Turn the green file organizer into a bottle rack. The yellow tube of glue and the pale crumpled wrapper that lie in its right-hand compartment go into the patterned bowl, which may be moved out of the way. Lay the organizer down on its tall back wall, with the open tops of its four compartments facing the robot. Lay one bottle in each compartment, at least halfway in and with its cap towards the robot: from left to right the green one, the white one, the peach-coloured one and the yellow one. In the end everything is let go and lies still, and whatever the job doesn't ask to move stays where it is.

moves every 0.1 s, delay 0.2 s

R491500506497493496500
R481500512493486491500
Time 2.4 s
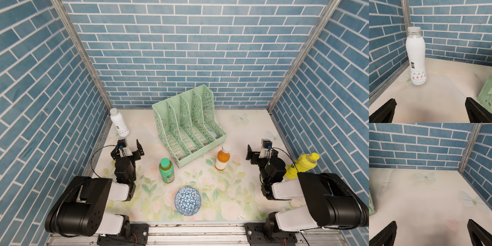C550 R599673357512520597599489490091 L430665355472509596596498528091

R471498519490478487500
R464495523489472484500
R461499521486469482495
R459505517483467481495
R458508512482466481490
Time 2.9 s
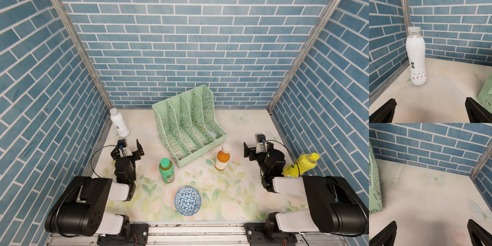C550 R591671364494528596596475513089 L430665355472509596596498528091

R457508509482465481492
R456509505482464482488
R456512503481464482492
R457517499480464482488
R458517497479464482491
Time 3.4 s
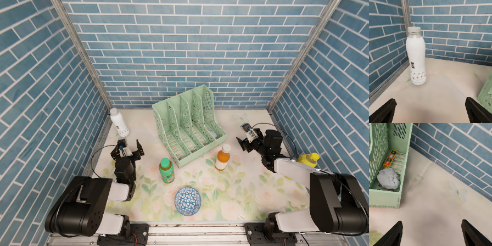C550 R578668373469548582576460552072 L430665355472509596596498528091

R459516493480464483486
R461514491480464484491
R463515487480463484488
R463515484480463484492
R464515480480463485492
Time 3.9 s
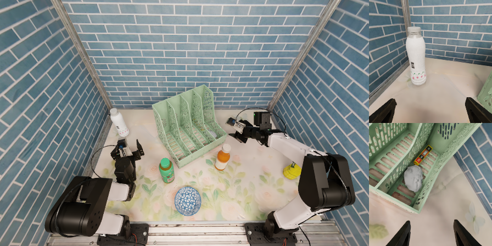C550 R564668379454569556538459583052 L430665355472509596596498528091

R465515475480463485500
R467516470479463486500
R469518466479463485500
R471521458478464485500
R473523452477464484500
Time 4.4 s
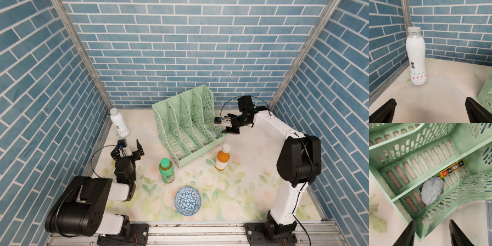C550 R550670381452585523492469595045 L430665355472509596596498528091

R477524447477467483500
R481523446478470484500
R493517454482479487500
R502510465486488491500
R508505477490494495500
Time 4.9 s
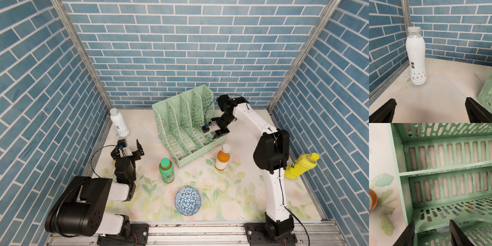C550 R537676370464593492452489587045 L430665355472509596596498528091

R508503484492497497500
R506502487493498498500
R505502488493499498500
R504503490494500498500
R503504492495500498500
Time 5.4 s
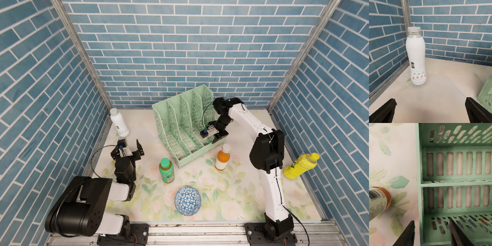C550 R538676366468594486447495585045 L430665355472509596596498528091

R502503495497500499500
R501502498
hold
hold
hold
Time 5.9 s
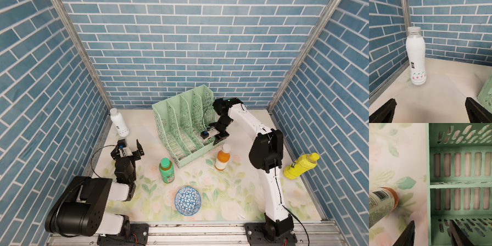C550 R539677364470594482447499585045 L430665355472509596596498528091

R497512499
R494523497
R489537494
R485539496
R481535500505500502500
R482532503506501501500
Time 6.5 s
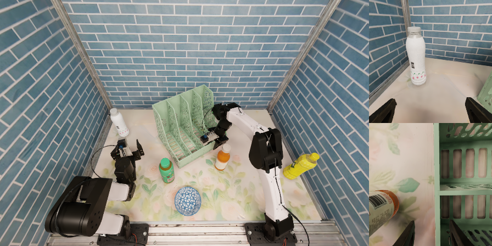C550 R538688361471593477446504584045 L430665355472509596596498528091

R488519506506502501491
R491514506505501501491
R493513503503500501483
R494513501502500500488
R496512498500500500485
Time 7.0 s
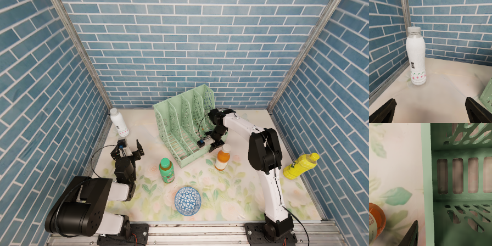C550 R535693362469593482447499585030 L430665355472509596596498528091

R498512495498500499491
R498512495498500499479
R497512496499501499482
R497513497498502500491
R496515498
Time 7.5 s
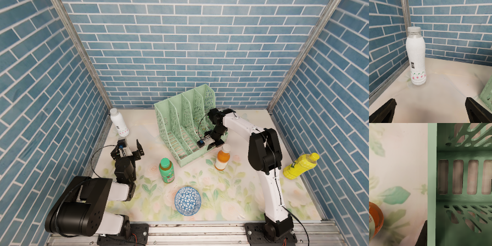C550 R535692361471594482446499584004 L430665355472509596596498528091

R496515498
R496514499
R496501499500501502497
R496489499501501503497
R495477499502501504497
R495465499503501504497
R493465501504500505497
R493467501505500505497
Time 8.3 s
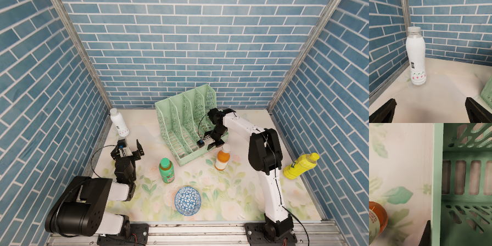C550 R536691361472594481446501584004 L430665355472509596596498528091

R491470504506500506497
R490472505507500506497
R490471506507500506497
R491472506507500506497
R492472506507500506497
R491474508507500507497
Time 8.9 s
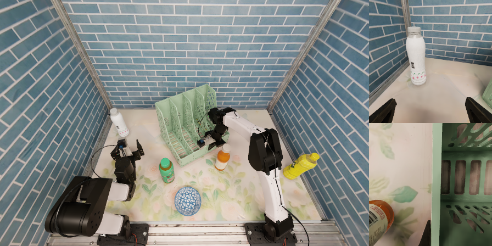C550 R537690359473594479447504585004 L430665355472509596596498528091

R491479510508499507497
R490486512507499507497
R491493510505499506497
R492499508504499504497
R495502505502499502497
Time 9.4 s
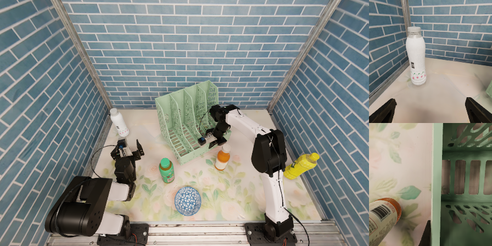C550 R536683360470594483448499585004 L430665355472509596596498528091

R498503503
R499503501
R500503500
R500503500
R500503500
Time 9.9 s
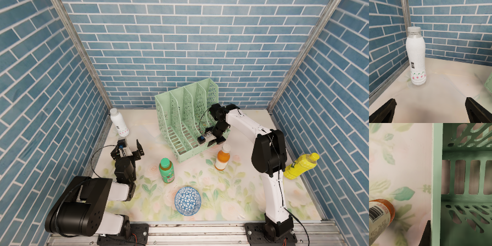C550 R535682361468594485447496585004 L430665355472509596596498528091

R500503500
R500503500
R500503500
R500503500
R500503499
R500503499
R501503499
R491496501498507503497
R481488503497513507497
R471481505497520510497
R464475507497523512497
R460469507497525514497
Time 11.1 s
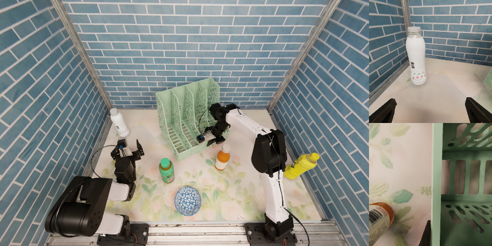C550 R532681362463592486455496589004 L430665355472509596596498528091

R459463507497526515497
R459457507498526516497
R459451508499526517497
R458448506499525518497
R458449505499524518497
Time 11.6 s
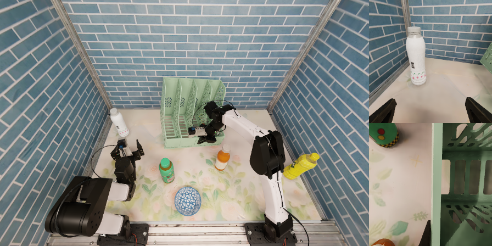C550 R518675362448585491484501599004 L430665355472509596596498528091

R459451504498523519497
R460453505498523519497
R461451506498523520497
R461448508500522520497
R461443510501522522497
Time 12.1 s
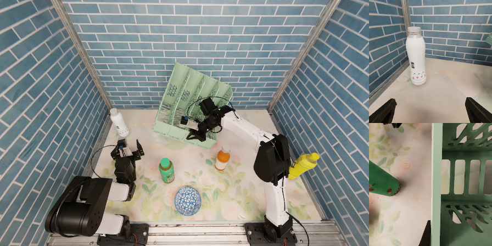C550 R503662360431572498510512599004 L430665355472509596596498528091

R461439511502521523497
R463437511503521524497
R464436512504521525497
R466435513504521526497
R468434514504522526497
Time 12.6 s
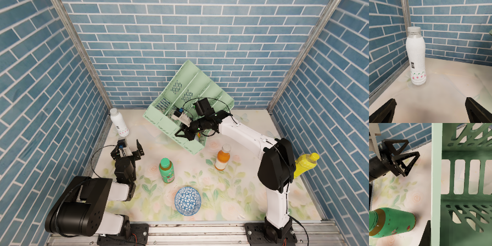C550 R488650358418556506527529592004 L430665355472509596596498528091

R471433516504522527497
R473431517505523527497
R477429518505524528497
R479428519506525529497
R484428520506526530497
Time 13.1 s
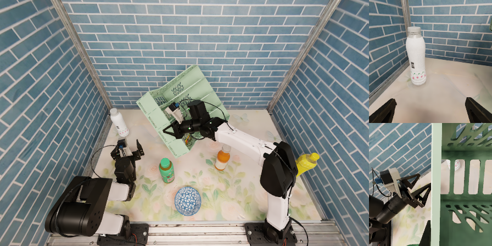C550 R477640356409540513533547582004 L430665355472509596596498528091

R488427521505526531497
R494428524505527532497
R498430525504527532497
R503435527503528531497
R506440528502528531497
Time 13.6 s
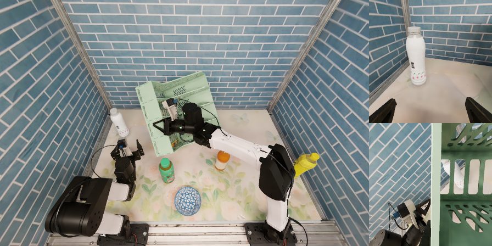C550 R467628358406518530535564569004 L430665355472509596596498528091

R511448529500529530497
R514456531499529530497
R519465533497529528497
R523474536496529527497
R527483538494529526497
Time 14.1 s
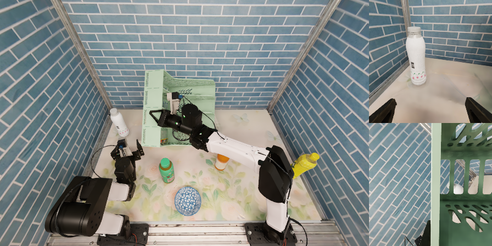C550 R466615364414497550530578555004 L430665355472509596596498528091

R531488539493529525497
R535492540492529525497
R539493540492529525497
R544495542492529525497
R547497544492529525497
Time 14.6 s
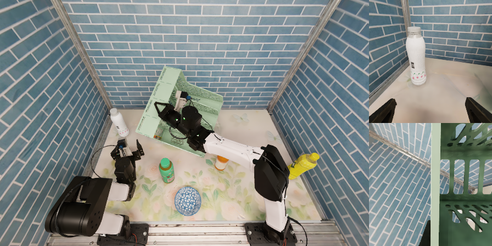C550 R472613374430489570524590537003 L430665355472509596596498528091

R551499546492530525497
R554500548493530526497
R556499548494530526497
R557497546495530528497
R558495541497529529497
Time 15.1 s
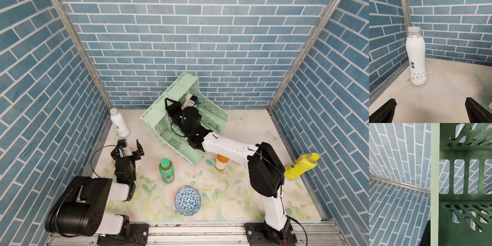C550 R484620388453491588514597518003 L430665355472509596596498528091

R558495536498528529497
R555491513504522528497
R551487493510517527497
R547483473515512524497
R545474461517509523497
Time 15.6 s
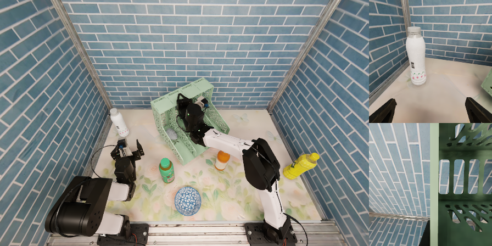C550 R497624399474489596498599511003 L430665355472509596596498528091

R544453458520508523497
R540445458522507522497
R536452461520507520497
R536460462518507519497
R532467471513507516497
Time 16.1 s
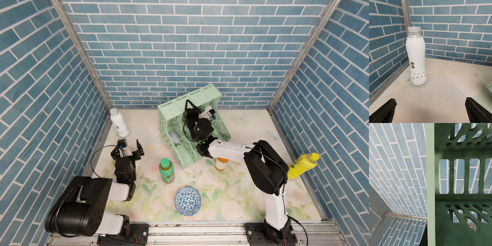C550 R507623388479472594485596525003 L430665355472509596596498528091

R527473480510507514497
R523477486507506512497
R521480488506506511497
R520482489505506511497
R519482489504506511497
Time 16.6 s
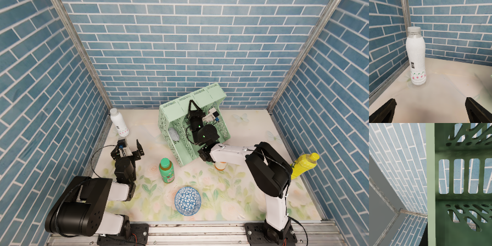C550 R510619384481464591480593532003 L430665355472509596596498528091

R518481493505509510497
R515481498505511510497
R512483502506512508497
R508485506506513507497
R504490509506513505497
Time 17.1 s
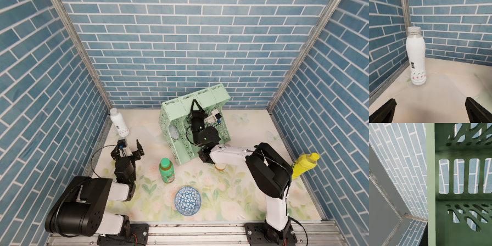C550 R514615382492460591478590537003 L430665355472509596596498528091

R499501512504513503497
R496511511500509500497
R494515509499505499497
R494514506
R493511506
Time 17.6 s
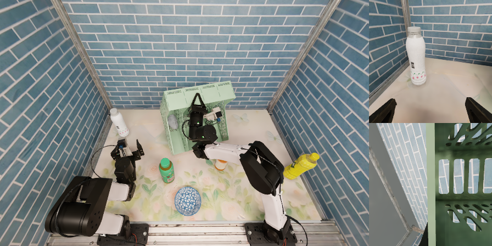C550 R517609384508454589479586546003 L430665355472509596596498528091

R491511506
R490512506
R491511506
R493508504
R495502502
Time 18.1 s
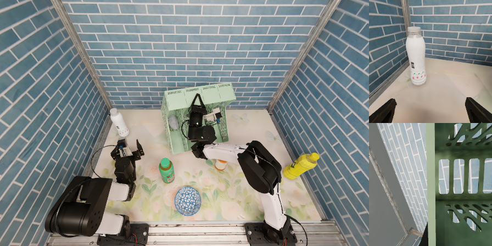C550 R516612385509455589480586546003 L430665355472509596596498528091

R497497500
R498497500
R498499500
R498500500
R498500500
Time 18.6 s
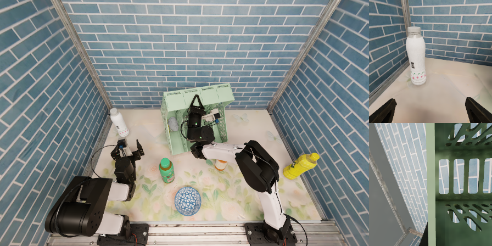C550 R516612385509455589480586546003 L430665355472509596596498528091

hold
hold
hold
hold
hold
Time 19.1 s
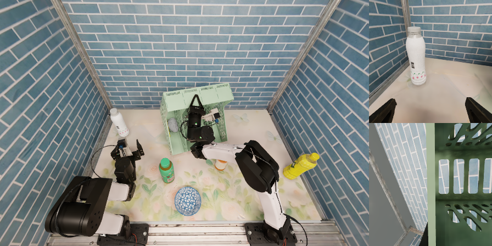C550 R515612385508454589479586546003 L430665355472509596596498528091

hold
hold
hold
hold
hold
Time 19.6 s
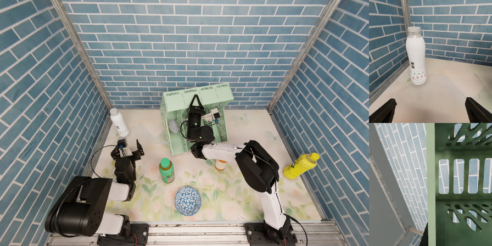C550 R515612385508454589479586546003 L430665355472509596596498528091

hold
R491488495500496494497
R482477490501493489497
R471466483502488481497
R465454475505485477497
R463454470508483474497
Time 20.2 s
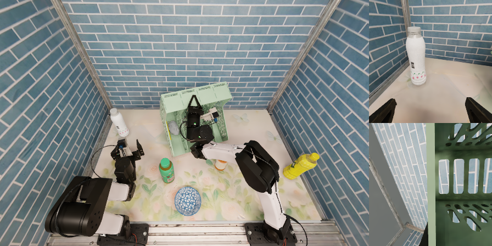C550 R510613385499456590485589543003 L430665355472509596596498528091

R463463469510483472497
R462482472510483470497
R461498475510484468497
R461507476511485467497
R463507475513485468497
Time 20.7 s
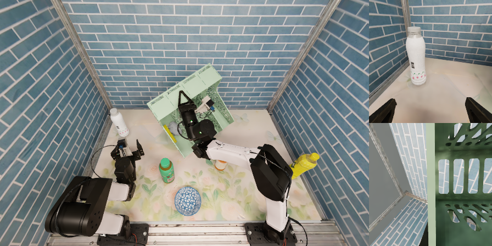C550 R495602376464454581500587549003 L430665355472509596596498528091

R467503473515485469497
R471499471517486471497
R477498473518486471497
R482496475519487472497
R488496479519488472497
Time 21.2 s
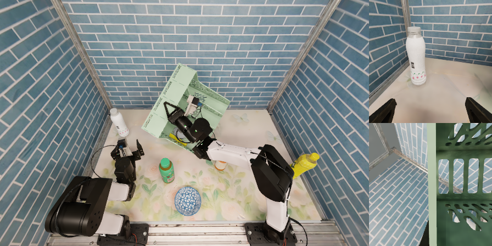C550 R478613369429470564518580557003 L430665355472509596596498528091

R494494484519489472497
R500493489519490472497
R506490495520491473498
R512490499521492473498
R514492501521492473498
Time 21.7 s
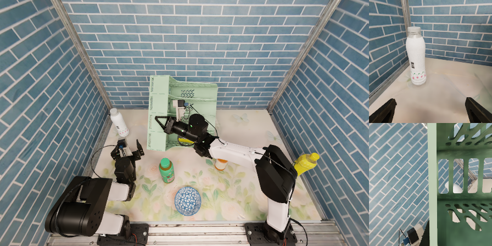C550 R470626360409499541529569566003 L430665355472509596596498528091

R516495502521492473498
R517498503521491474498
R515492505520495482498
R512488508519499489498
R509487510517502494498
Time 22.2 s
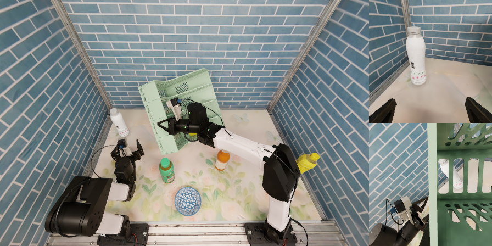C550 R473632358406526524535555576003 L430665355472509596596498528091

R507483513516504497498
R506477515517505500498
R505473517518505502498
R505473517518505502498
R505476515516505502498
